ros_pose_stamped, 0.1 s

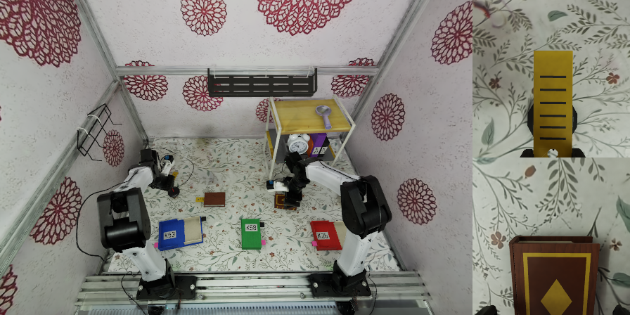R 333 -168 51, 2 17 -99, 99 -15 0, 84. L 390 359 82, 38 -10 -92, -25 -97 0, 23. Camera -122 64 880, 64 -1 -77, -2 -100 0
right_pose: {position: {x: 0.3325, y: -0.1678, z: 0.0506}, orientation: {x: -0.756, y: -0.649, z: -0.064, w: 0.057}}
right_gripper: {position: 0.0841}
left_pose: {position: {x: 0.3895, y: 0.3586, z: 0.0823}, orientation: {x: 0.972, y: -0.124, z: 0.198, w: 0.027}}
left_gripper: {position: 0.0226}

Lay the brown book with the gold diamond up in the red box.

right_pose: {position: {x: 0.3369, y: -0.1670, z: 0.0362}, orientation: {x: -0.755, y: -0.650, z: -0.069, w: 0.054}}
right_gripper: {position: 0.0840}
left_pose: {position: {x: 0.3873, y: 0.3572, z: 0.0791}, orientation: {x: 0.973, y: -0.124, z: 0.195, w: 0.027}}
left_gripper: {position: 0.0117}
